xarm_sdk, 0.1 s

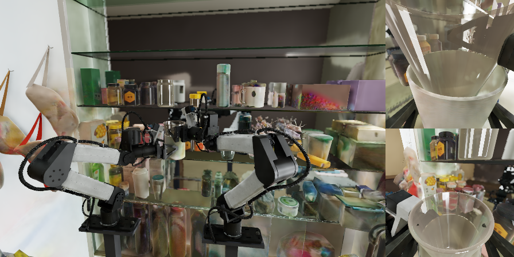R 233 10 437, 58 81 3, 81 -58 1, 88. L 233 40 359, 61 -79 0, -79 -61 1, 91. Camera -650 -167 637, 97 12 -21, 12 -99 0
right.set_servo_cartesian([232.9, 10.2, 437.3, 18.8, -88.4, -144.3])
right.set_gripper_position(798)
left.set_servo_cartesian([233.2, 39.5, 359.0, 91.3, -89.3, 36.1])
left.set_gripper_position(820)

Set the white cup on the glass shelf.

right.set_servo_cartesian([230.9, 9.8, 433.4, 17.7, -88.9, -143.1])
right.set_gripper_position(640)
left.set_servo_cartesian([230.8, 37.7, 358.8, 99.5, -89.1, 27.3])
left.set_gripper_position(678)
